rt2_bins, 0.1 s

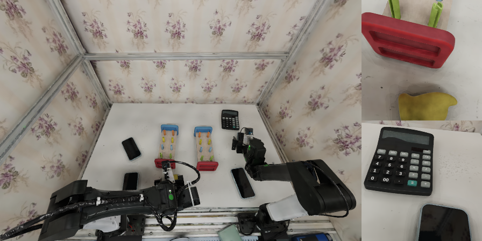R 381 -307 92, 92 -15 -37, -10 -99 13, 93. L 163 97 114, 70 7 -71, 15 -99 5, 72. Camera -56 57 793, 63 -2 -77, -2 -100 1

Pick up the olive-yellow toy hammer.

0 128 128 128 128 128 128 0 119 119 123 126 134 129 58
